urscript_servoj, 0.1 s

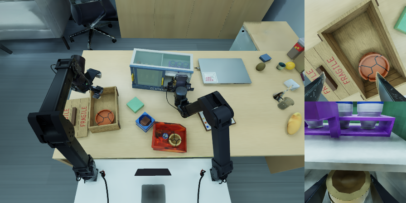R joints 25 124 57 60 29 4, 524 -149 83, 99 -7 -13, -7 -100 -1, 66. L joints 4 98 95 -75 3 24, 358 323 161, 16 -6 -99, -34 -94 0, 79. Camera -113 30 866, 52 -2 -85, 0 -100 2
servoj([0.4286, 2.1714, 1.0027, 1.0556, 0.5123, 0.0703]) # right
rq_move(65) # right
servoj([0.0710, 1.7176, 1.6499, -1.3054, 0.0532, 0.4206]) # left
rq_move(24) # left

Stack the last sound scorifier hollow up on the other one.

servoj([0.4265, 2.1814, 1.0118, 1.0504, 0.4953, 0.0694]) # right
rq_move(29) # right
rq_move(23) # left
